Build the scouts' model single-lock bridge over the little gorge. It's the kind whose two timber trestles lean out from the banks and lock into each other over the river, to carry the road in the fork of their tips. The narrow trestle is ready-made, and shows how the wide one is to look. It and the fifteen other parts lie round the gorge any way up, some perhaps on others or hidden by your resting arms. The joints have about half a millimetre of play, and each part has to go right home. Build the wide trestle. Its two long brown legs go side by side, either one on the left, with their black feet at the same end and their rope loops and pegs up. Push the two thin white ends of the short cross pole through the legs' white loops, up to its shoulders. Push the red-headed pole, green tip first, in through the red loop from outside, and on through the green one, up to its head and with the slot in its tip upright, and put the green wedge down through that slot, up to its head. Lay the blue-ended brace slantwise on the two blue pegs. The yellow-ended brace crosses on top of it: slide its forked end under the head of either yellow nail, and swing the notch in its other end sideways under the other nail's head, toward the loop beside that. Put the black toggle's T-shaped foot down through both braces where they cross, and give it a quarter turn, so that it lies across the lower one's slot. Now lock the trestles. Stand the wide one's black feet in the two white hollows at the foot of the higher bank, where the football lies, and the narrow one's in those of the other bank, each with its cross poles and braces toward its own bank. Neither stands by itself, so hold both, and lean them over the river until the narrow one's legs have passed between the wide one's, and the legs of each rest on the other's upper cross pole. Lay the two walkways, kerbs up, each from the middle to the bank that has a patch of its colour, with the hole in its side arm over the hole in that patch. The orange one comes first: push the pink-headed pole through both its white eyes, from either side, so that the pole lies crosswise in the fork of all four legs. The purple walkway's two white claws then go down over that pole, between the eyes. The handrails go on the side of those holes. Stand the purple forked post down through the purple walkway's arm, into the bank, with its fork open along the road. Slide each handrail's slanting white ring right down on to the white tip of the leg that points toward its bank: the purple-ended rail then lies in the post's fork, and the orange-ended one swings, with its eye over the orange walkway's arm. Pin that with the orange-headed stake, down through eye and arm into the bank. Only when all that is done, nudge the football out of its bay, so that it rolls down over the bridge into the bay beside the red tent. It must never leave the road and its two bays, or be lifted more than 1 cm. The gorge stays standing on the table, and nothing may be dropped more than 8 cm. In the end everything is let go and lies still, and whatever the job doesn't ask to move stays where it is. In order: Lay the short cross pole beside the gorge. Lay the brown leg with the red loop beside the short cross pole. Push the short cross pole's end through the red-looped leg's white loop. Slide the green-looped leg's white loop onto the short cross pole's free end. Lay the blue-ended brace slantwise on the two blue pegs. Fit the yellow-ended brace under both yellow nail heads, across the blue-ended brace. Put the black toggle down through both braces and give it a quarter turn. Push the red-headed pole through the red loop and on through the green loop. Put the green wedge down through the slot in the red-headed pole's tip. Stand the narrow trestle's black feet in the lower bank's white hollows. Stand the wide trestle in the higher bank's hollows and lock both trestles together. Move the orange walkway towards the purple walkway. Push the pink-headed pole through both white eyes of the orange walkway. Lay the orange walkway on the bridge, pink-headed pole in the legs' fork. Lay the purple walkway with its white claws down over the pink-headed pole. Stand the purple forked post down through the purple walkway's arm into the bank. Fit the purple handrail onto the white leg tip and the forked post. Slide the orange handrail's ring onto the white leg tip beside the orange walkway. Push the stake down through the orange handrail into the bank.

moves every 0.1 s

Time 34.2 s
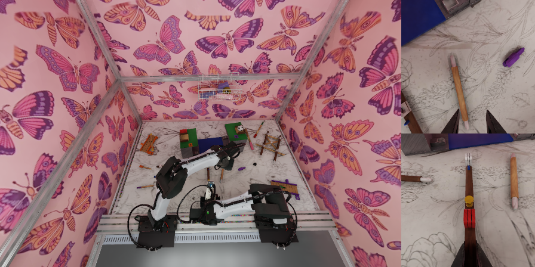C551 R507714317499557582600505498012 L535705349527593524590485458029

R495512506510501500490 L483536491495477519500
R498509505509501500490 L481524493498484514500
R501508505509501499490 L483513495500490510500
R503505504508501498490 L486506496501494508500
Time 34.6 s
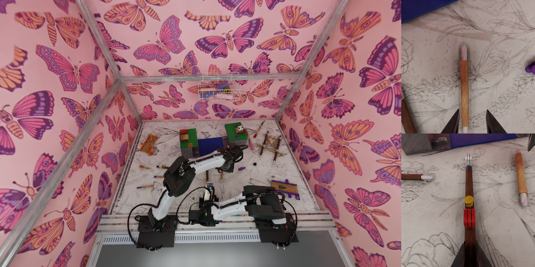C551 R505718317498554584600507497012 L534711348515596524596492473029

R504503504507501497490 L489504496501497507500
R505502504506500497490 L490504495500499507500
R505501504505500497490 L490504495500499506500
R505501504505500496490 L492505495500500506500
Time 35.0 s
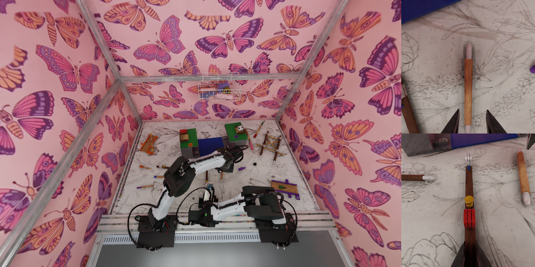C551 R504718317498553585600509497012 L532711348512596525597495474029

R507502504505500495490 L493505497500500504500
R507501504505500495490 L495504498500500503500
R506501503504500496490 L497504499
R505499502503500497490 L497504499
